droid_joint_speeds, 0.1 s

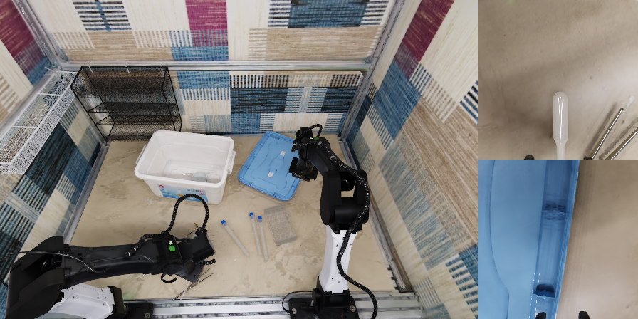R joints 1 119 95 -53 5 23, 450 -312 67, 21 -9 -97, -39 -92 0, 21. L joints -65 81 43 -42 -9 -41, 123 92 42, 18 -8 -98, -40 -92 0, 30. Camera -122 -53 886, 63 -2 -77, -3 -100 0

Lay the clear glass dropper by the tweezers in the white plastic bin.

[0.00, 0.00, 0.00, 0.00, 0.00, 0.00, 0.76, 0.02, 0.08, -0.05, 0.13, 0.00, -0.01, 0.69]
